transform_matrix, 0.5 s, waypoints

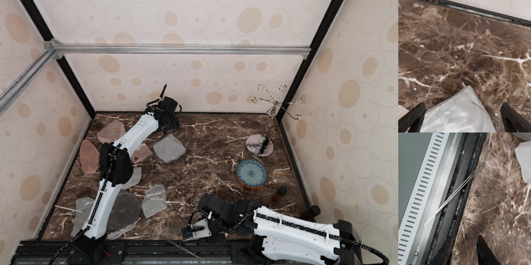R 50 -83 116, -6 48 -87, 95 29 10, 27. L 549 89 109, 51 6 -86, 20 -98 5, 94. Camera -114 -64 893, 63 -2 -78, 0 -100 2
right matrix: -0.305 0.951 -0.057 0.050 0.825 0.294 0.483 -0.083 0.476 0.100 -0.874 0.116; gripper: 0.027
left matrix: 0.837 0.201 0.509 0.549 0.199 -0.978 0.058 0.089 0.509 0.053 -0.859 0.109; gripper: 0.094

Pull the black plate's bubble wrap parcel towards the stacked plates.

right matrix: -0.313 0.947 -0.064 0.046 0.814 0.303 0.495 -0.091 0.489 0.103 -0.866 0.117; gripper: 0.028
left matrix: 0.853 0.191 0.486 0.548 0.166 -0.982 0.096 0.091 0.495 -0.001 -0.869 0.089; gripper: 0.095
